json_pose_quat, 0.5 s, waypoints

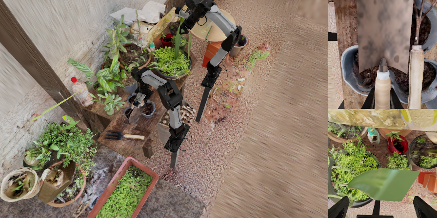R 273 -307 314, 47 3 -88, 2 -100 -2, 95. L 290 195 109, -1 20 -98, 100 4 0, 22. Camera -176 762 1361, 23 -41 -88, -87 -49 0
{"right": {"position": [0.273, -0.307, 0.314], "rotation": [0.011, -0.970, -0.010, -0.242], "gripper": 0.095}, "left": {"position": [0.290, 0.195, 0.109], "rotation": [0.076, -0.689, -0.718, -0.070], "gripper": 0.022}}

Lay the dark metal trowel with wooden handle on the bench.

{"left": {"position": [0.284, 0.197, 0.124], "rotation": [0.076, -0.689, -0.717, -0.070], "gripper": 0.000}}
